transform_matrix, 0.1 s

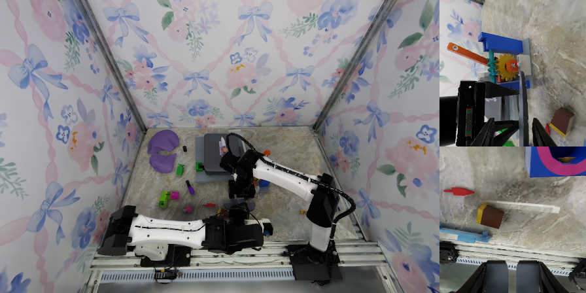R 194 1 150, -15 9 -98, 5 -99 -10, 55. L 126 -11 203, 72 -39 -57, -60 4 -80, 40. Camera -116 85 900, 62 -1 -78, -1 -100 0
right matrix: 0.987 0.047 -0.151 0.194 0.061 -0.994 0.091 0.001 -0.146 -0.099 -0.984 0.150; gripper: 0.055
left matrix: -0.335 -0.605 0.723 0.126 -0.918 0.037 -0.394 -0.011 0.212 -0.796 -0.567 0.203; gripper: 0.040

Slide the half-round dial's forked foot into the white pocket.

right matrix: 0.987 0.048 -0.153 0.194 0.063 -0.994 0.092 0.001 -0.147 -0.100 -0.984 0.150; gripper: 0.043
left matrix: -0.345 -0.624 0.701 0.125 -0.916 0.060 -0.398 -0.010 0.206 -0.779 -0.592 0.192; gripper: 0.041
